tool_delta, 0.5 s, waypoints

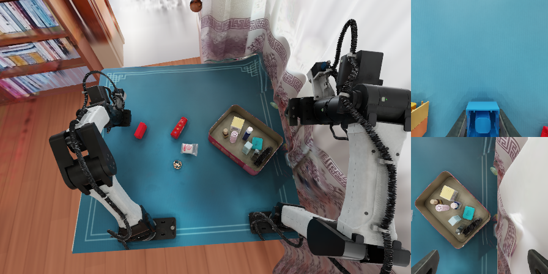R 269 510 291, -6 89 45, 100 3 7, 94. L -352 794 424, 1 91 41, 100 2 -5, 31. Camera 816, -1 92 39, 100 1 0

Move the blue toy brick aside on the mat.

R500500500 L501504502496501502489
